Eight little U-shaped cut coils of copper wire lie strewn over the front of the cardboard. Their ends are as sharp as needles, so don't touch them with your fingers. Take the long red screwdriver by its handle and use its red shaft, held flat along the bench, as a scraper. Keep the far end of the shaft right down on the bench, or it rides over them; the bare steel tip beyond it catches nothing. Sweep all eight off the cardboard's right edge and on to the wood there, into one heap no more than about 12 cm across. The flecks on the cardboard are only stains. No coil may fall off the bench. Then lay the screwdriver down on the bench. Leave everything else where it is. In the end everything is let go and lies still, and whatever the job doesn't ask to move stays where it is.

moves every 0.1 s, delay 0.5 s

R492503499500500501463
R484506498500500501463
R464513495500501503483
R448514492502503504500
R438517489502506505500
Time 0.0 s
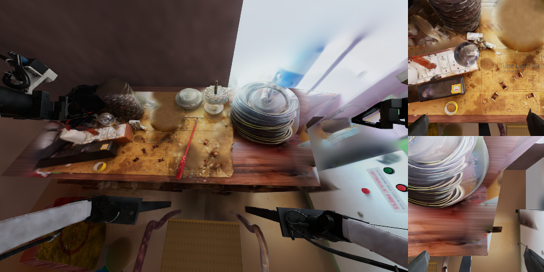C560 R618568305501588547600500497092 L395567313504588547600498496092

R437519489502509505500
R438521490501512506500
R440522491501514506500
R441521492502515506500
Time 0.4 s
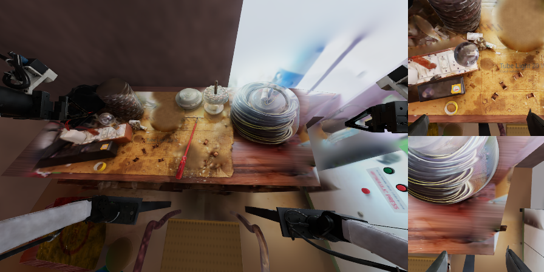C560 R606573304496590544600503503055 L395567313504588547600498496092

R440521493502515506500
R439523495501514506500
R438525496501514506500
R438524495501513506500
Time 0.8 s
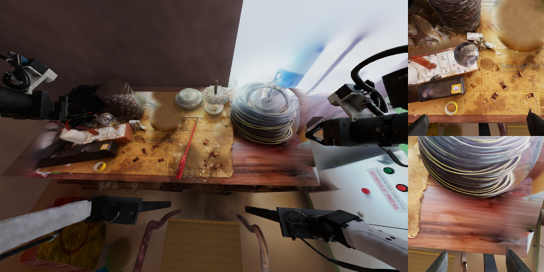C560 R584580300492590543600507506055 L395567313504588547600498496092

R437524495502512506500
R436523495502512507500
R434520496502511507500
R432516497503510508500
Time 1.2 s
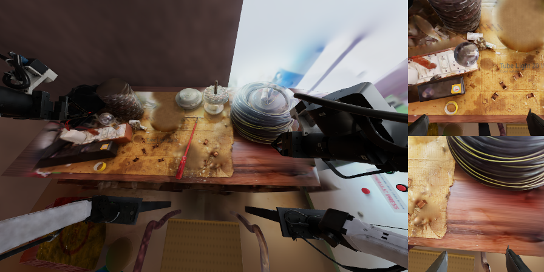C560 R561588296489590543599512502055 L395567313504588547600498496092

R428512498504509510500
R427512498504508510500
R427513497504508510500
R426513497504508510500
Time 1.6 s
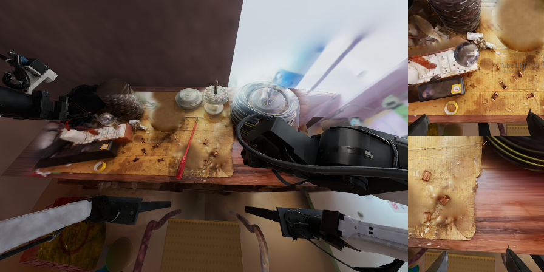C560 R539600292488590541599515496055 L395567313504588547600498496092

R426513496504507509500
R427513497503507509500
R429513497503506509500
R445509498503506508500
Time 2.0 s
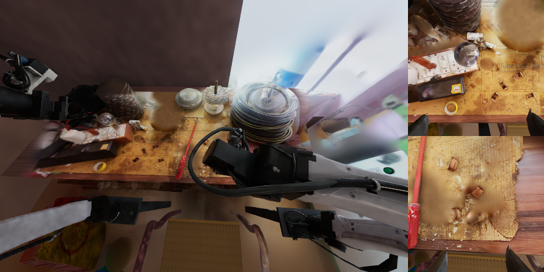C560 R516609289484589542597521492055 L395567313504588547600498496092

R461504498503505506500
R479497501503504504500
R489493503504503503500
R494493503504503502500
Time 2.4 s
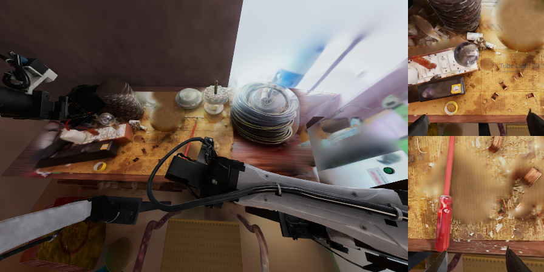C560 R491617286480588543595528489055 L395567313504588547600498496092

R495494502503502502500
R495494502503502502500
R495494501503501501500
R496496501503501501500
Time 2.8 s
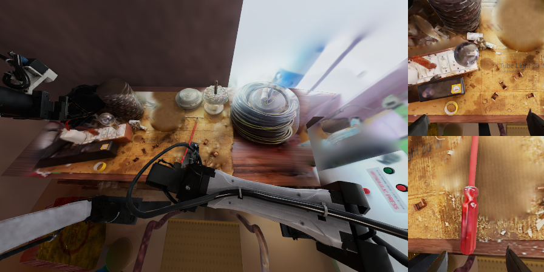C560 R480620284477587543594532486055 L395567313504588547600498496092

R498498501
hold
hold
hold
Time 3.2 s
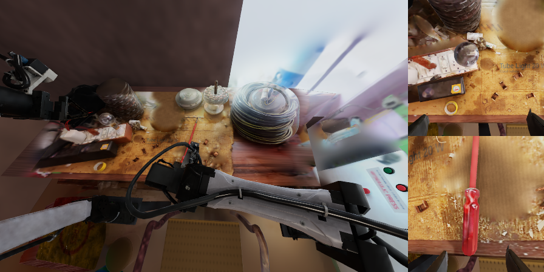C560 R480619285476586544593533485055 L395567313504588547600498496092

hold
hold
R498502502
R498505504
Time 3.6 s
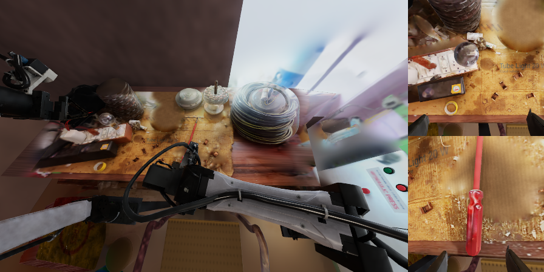C560 R479619285476585546593534486055 L395567313504588547600498496092

R496514509499500498500
R494520514499500497500
R492528519499499496500
R494532524498499494500
R495530527498499494500
R496527525498499495500
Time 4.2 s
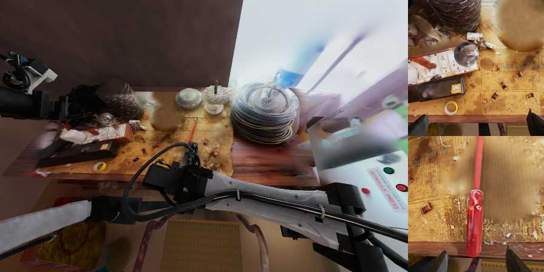C560 R478619285476585547593534485055 L395567313504588547600498496092

R498520518498499496500
R499513512498498497500
R501506508
R502503506
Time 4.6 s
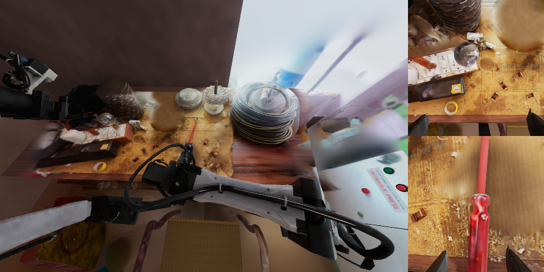C560 R474628289480586546594530485055 L395567313504588547600498496092

R503502505
R504502505
R504503505
R504503505
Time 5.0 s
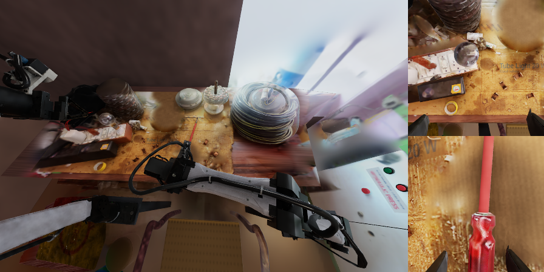C560 R472635294483587546595526485055 L395567313504588547600498496092

R504503504
R502502502
R501502500
R500501499
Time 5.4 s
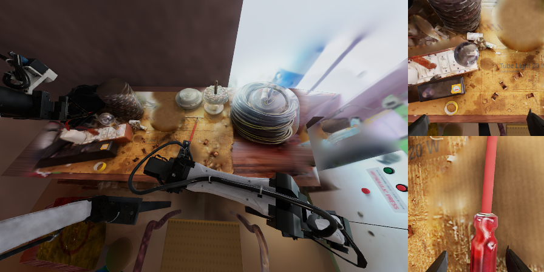C560 R472635294483587546595526486055 L395567313504588547600498496092

hold
hold
hold
hold
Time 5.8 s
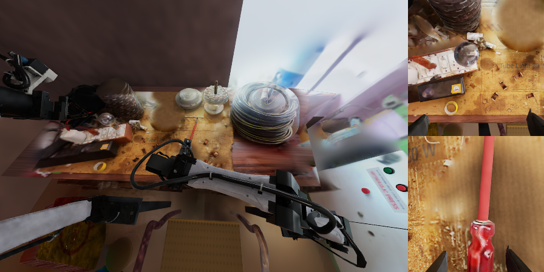C560 R473635296483588545596526486055 L395567313504588547600498496092

R500502500500501500480
R501504500500501500480
R501505499500501499482
R501506499500500499491
R501506499500500499468
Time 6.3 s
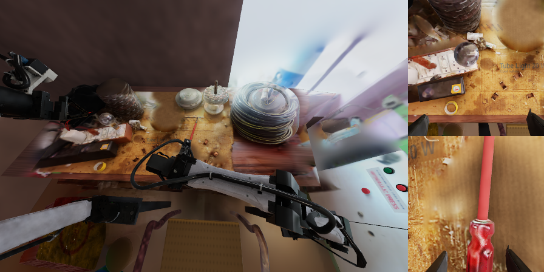C560 R473635295483588544596525486055 L395567313504588547600498496092

R500504499500501500472
R500503499500501500474
R500503500500501500474
R500503500500500500474
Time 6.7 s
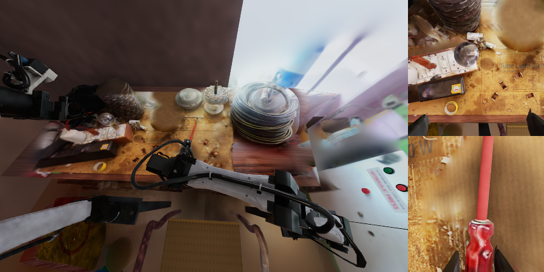C560 R473636295484588544596525486030 L395567313504588547600498496092

R500495500501500501490
R499486500501500503490
R498467500503500507490
R497448500504499510490
R501440496503490509490
R504433492503482509490
R508438489503476506490
R511449489503473503490
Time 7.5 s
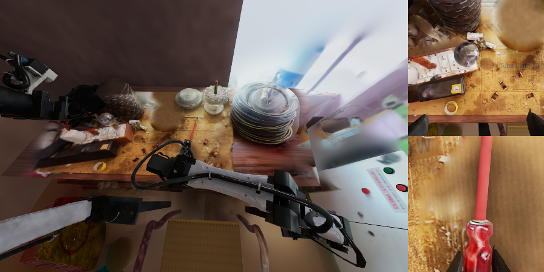C560 R473636295484588544596525486027 L395567313504588547600498496092

R513464488503472500490
R513473486503471498490
R513475485503471498490
R512473485504470499490
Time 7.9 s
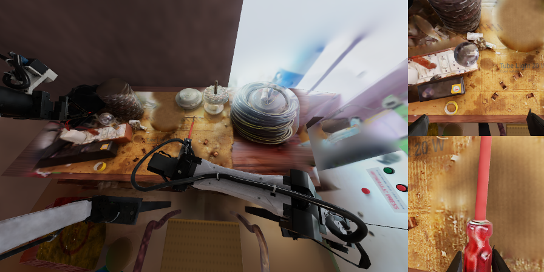C560 R474629293477588542596528495027 L395567313504588547600498496092

R512470486505470500490
R512469486505470500490
R511470486505471501490
R510472487505473501490
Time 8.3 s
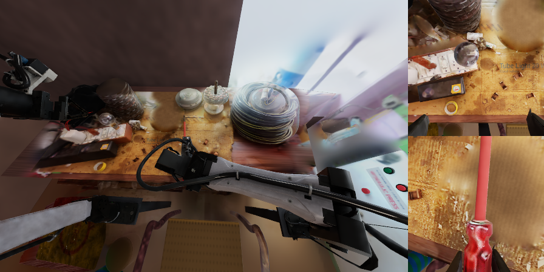C560 R479626289470589534595524520027 L395567313504588547600498496092

R507473489505478503490
R505473491505481504490
R504473492504483504490
R505473493504485504490
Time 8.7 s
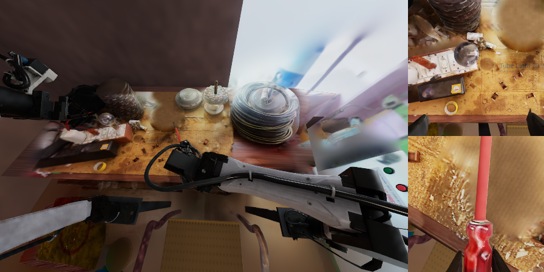C560 R484626285468591525587518546027 L395567313504588547600498496092

R505474493504485504490
R504474495503489505490
R503474495503490505490
R504474495503490505490
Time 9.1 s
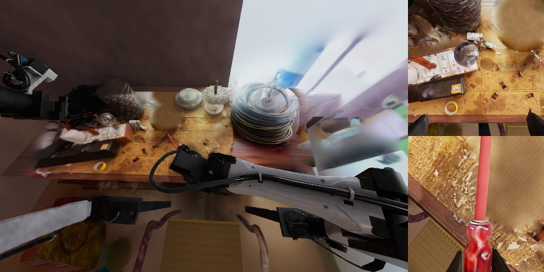C560 R486626281467592520576514564027 L395567313504588547600498496092

R503474496503492506490
R502474497502494506490
R500474499502497507490
R499474499502498507490
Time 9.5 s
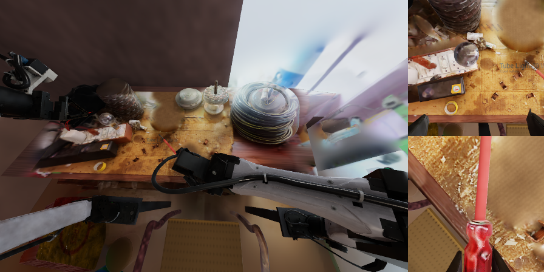C560 R488626280467593517567511573027 L395567313504588547600498496092

R499474499502499507490
R499474499502499507490
R499476500502499506490
R499483500501499505490
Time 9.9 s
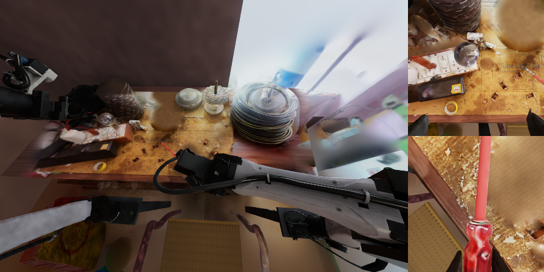C560 R489626279466593515562510578027 L395567313504588547600498496092

R500493500
hold
R501504499
R500502500
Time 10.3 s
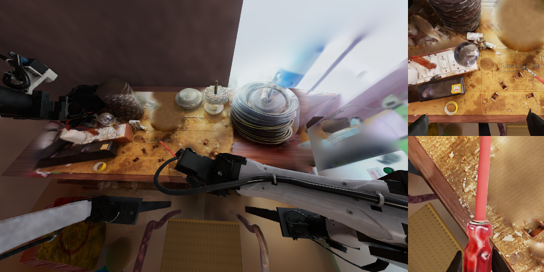C560 R489622278463592516561511578027 L395567313504588547600498496092

hold
hold
R495503499500498500490
R490505498500496500490
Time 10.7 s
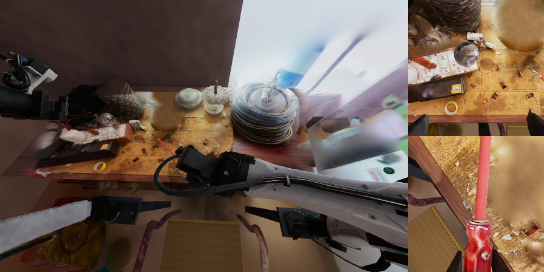C560 R489619279460590516560512579027 L395567313504588547600498496092

R477510496500490500490
R464515494500485500490
R454521491500481501490
R452524488500479500490
R451523485499477500490
R451521482499476501490
R462518482499480501490
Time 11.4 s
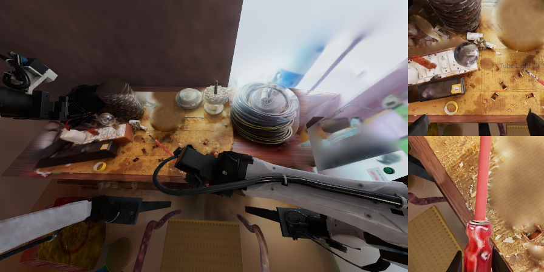C560 R484619279458590514555513582027 L395567313504588547600498496092

R472515483499484500490
R483511485499489499490
R488508487499493500490
R492508488499496499490
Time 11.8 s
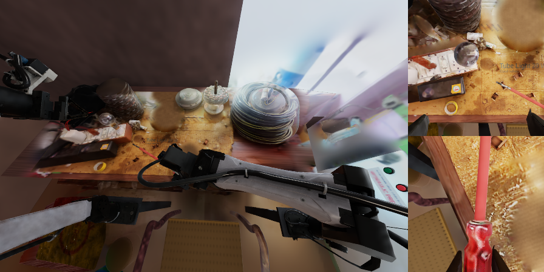C560 R472625278456589507541513590027 L395567313504588547600498496092

R493509489499497499490
R493508489499497499490
R493509489499497499490
R495508491499497499490
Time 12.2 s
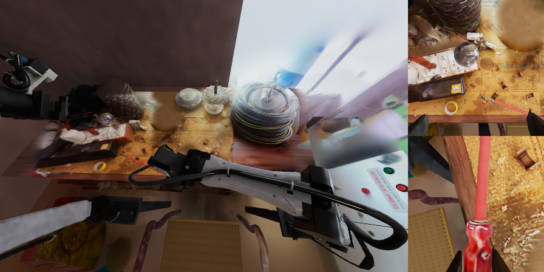C560 R465627276454589501528514595027 L395567313504588547600498496092

R497506494
R499502499
hold
hold
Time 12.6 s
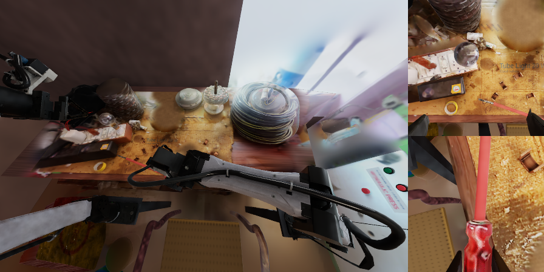C560 R464627276454589500527513595027 L395567313504588547600498496092

hold
hold
hold
R497509502500501499490
